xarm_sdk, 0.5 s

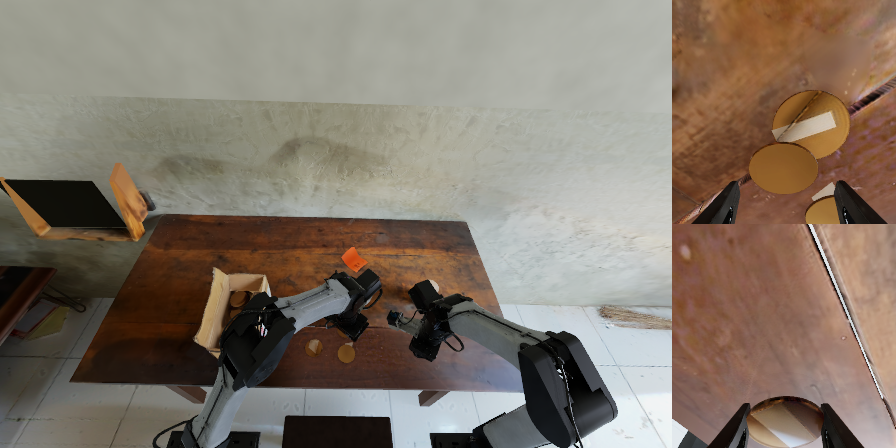R 241 -216 29, 2 1 -100, 85 -52 1, 48. L 292 -5 27, 5 -4 -100, -63 -77 0, 66. Camera -49 47 867, 67 -2 -74, 0 -100 3
right.set_servo_cartesian([240.5, -216.1, 28.6, 179.5, -1.0, 58.6])
right.set_gripper_position(434)
left.set_servo_cartesian([292.4, -4.5, 27.5, 179.9, -3.6, -39.2])
left.set_gripper_position(595)

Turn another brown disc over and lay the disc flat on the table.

right.set_servo_cartesian([237.2, -218.0, 15.3, 179.6, -0.9, 58.7])
right.set_gripper_position(380)
left.set_servo_cartesian([294.0, -4.3, 11.9, 179.8, -3.5, -39.1])
left.set_gripper_position(597)
